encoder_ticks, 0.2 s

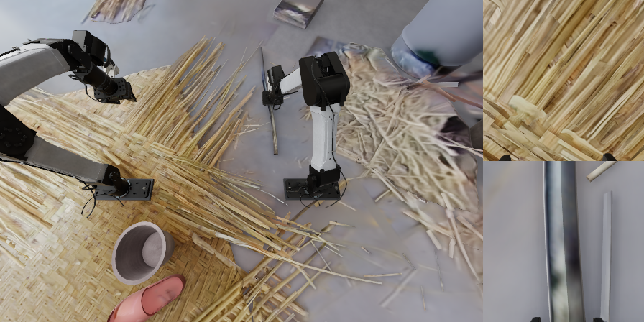R joints 15 134 77 -4 3 10, 493 -241 25, 49 7 -87, 8 -100 -4, 33. L joints -2 90 70 -57 -3 -14, 327 363 222, 24 6 -97, 20 -98 -1, 59. Camera -128 -91 746, 36 0 -93, 0 -100 0
2222,3572,2929,2006,2087,2164,33,2027,3071,2845,1402,2009,1893,59

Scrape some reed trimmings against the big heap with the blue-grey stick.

2153,3578,2906,2024,2082,2113,0,2027,3071,2845,1402,2009,1893,60
